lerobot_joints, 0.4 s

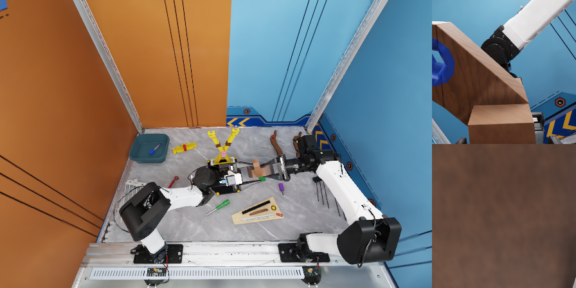R joints 4 75 69 -60 -57 77, 259 -142 242, 14 85 -50, -81 -19 -55, 43. L joints -48 94 45 76 41 19, 202 -89 318, -4 -94 33, -80 -17 -57, 57. Camera -129 51 876, 64 1 -76, 0 -100 -1
{"right_j1.pos": 4.0, "right_j2.pos": 75.3, "right_j3.pos": 68.7, "right_j4.pos": -59.8, "right_j5.pos": -57.3, "right_j6.pos": 76.8, "right_grip.pos": 46, "left_j1.pos": -48.3, "left_j2.pos": 94.3, "left_j3.pos": 45.2, "left_j4.pos": 76.3, "left_j5.pos": 41.0, "left_j6.pos": 18.8, "left_grip.pos": 60}

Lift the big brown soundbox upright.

{"right_j1.pos": 4.0, "right_j2.pos": 75.3, "right_j3.pos": 68.7, "right_j4.pos": -59.8, "right_j5.pos": -57.3, "right_j6.pos": 76.8, "right_grip.pos": 0, "left_j1.pos": -50.4, "left_j2.pos": 95.5, "left_j3.pos": 48.2, "left_j4.pos": 72.4, "left_j5.pos": 37.7, "left_j6.pos": 19.9, "left_grip.pos": 61}
